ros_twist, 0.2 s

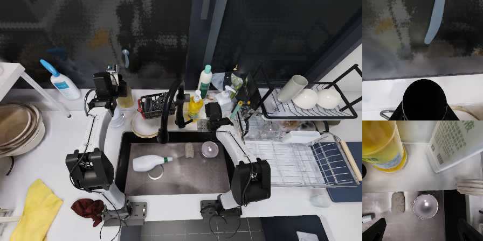R 401 -200 320, 47 -12 -87, -5 -99 11, 94. L 559 267 472, 89 -2 -46, -4 -100 -3, 42. Camera -3 4 1079, 50 -5 -87, -3 -100 4

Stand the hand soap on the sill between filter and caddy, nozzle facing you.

right_twist: {linear: {x: 0.000, y: 0.000, z: 0.000}, angular: {x: 0.00, y: 0.00, z: 0.00}}
right_gripper: {position: 0.095}
left_twist: {linear: {x: 0.002, y: 0.000, z: 0.024}, angular: {x: 0.00, y: -0.06, z: -0.01}}
left_gripper: {position: 0.000}
